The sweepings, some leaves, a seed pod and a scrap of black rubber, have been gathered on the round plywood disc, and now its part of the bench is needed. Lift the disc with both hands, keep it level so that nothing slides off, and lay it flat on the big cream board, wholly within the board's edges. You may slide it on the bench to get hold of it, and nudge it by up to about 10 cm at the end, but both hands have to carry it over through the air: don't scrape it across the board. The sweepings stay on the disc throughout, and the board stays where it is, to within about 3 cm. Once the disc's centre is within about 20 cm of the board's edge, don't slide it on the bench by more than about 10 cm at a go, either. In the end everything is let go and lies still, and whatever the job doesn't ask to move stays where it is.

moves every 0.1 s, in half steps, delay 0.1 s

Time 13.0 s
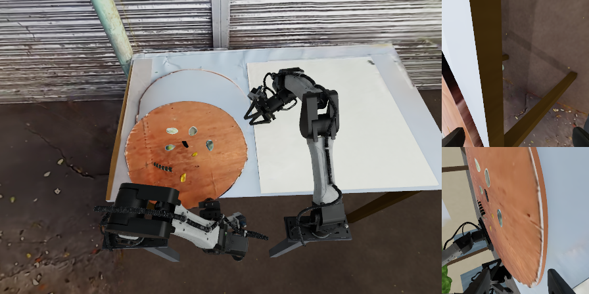C561 R526703387419549468549587511051 L491721304494574567506567426094

R508488504515498501500 L484518497489502506500
R508486506516498503500 L483508511496502506500
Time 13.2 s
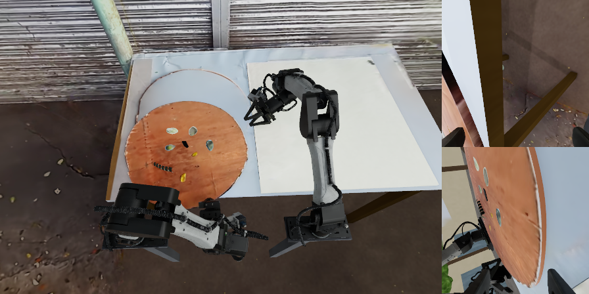C561 R526703387419549468549587510051 L491721304494574567506567426094

R510486505515498501500 L485484516499504504500
R510486505515498501500 L486462520501504504500
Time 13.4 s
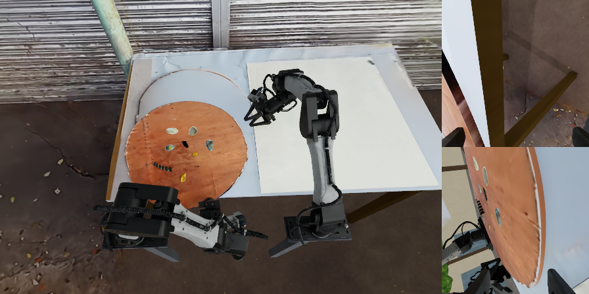C561 R526704387419549467549587510051 L490720305494575566506567426094

R510486503515498501500 L486458514503506503500
R510488503515498501500 L479466507505508509500
